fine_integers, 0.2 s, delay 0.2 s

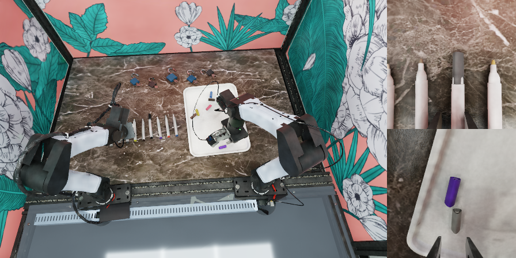R 195 -213 50, -1 -1 -100, 92 39 -1, 26. L 276 247 14, 50 8 -86, 17 -99 0, 23. Camera -193 -45 888, 47 -1 -88, -6 -100 -2
19499,-21348,4981,-17285,-26185,229,2558,27618,24678,1430,-29797,-2519,-8071,2299

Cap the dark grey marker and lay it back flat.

19499,-21348,4981,-17285,-26185,229,2650,27740,24879,3257,-29628,-2595,-8049,2353
